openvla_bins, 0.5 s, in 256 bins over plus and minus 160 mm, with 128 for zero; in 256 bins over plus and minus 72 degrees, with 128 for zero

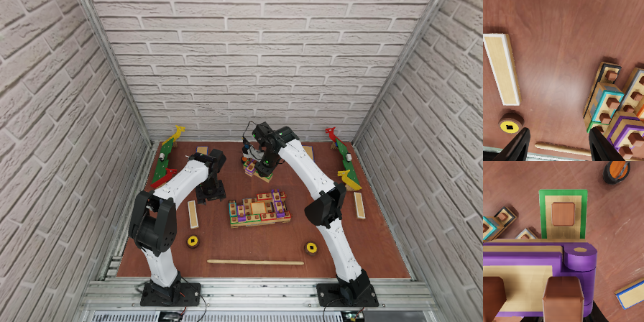R 90 45 900, -14 49 86, 58 -67 47, 31. L -116 160 881, 0 63 78, 97 -19 15, 56. Camera 903, 0 -63 -78

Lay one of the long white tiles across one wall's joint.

98 168 144 125 94 87 0 67 148 149 128 124 124 156
